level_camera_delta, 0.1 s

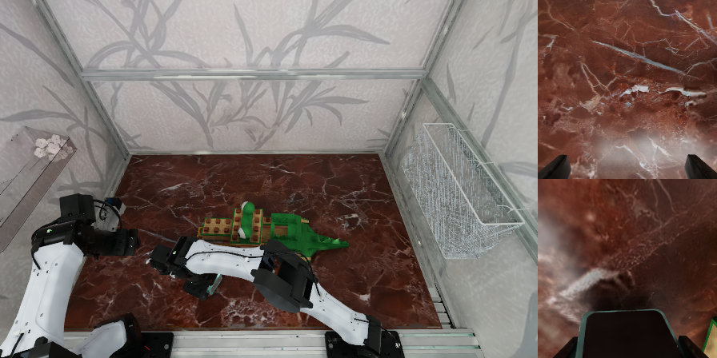R -182 836 300, 9 98 16, 39 -18 90, 65. L -412 705 359, 0 91 43, 100 0 1, 82. Camera 876, 0 77 64, 100 1 0

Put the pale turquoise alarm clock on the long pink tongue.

R496508502501500502459 L500500500500500500499
